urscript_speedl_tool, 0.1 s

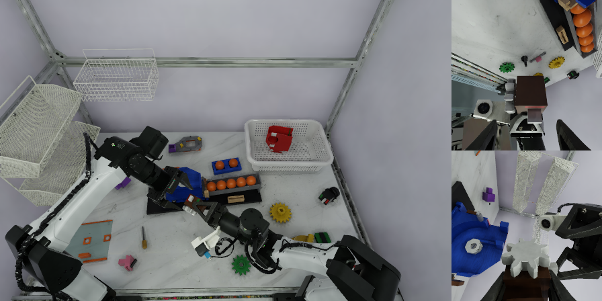R -74 676 351, -87 1 49, -14 -96 -22, 40. L -114 633 358, 57 82 -6, 47 -27 84, 61. Camera 891, 1 76 65, 100 -1 0

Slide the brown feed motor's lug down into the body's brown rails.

speedl(in_tool([0.000, 0.000, 0.000, 0.00, 0.00, 0.00]), a=5) # right
rq_move(255) # right
speedl(in_tool([0.005, 0.005, -0.001, 0.00, 0.00, 0.00]), a=5) # left
rq_move(89) # left
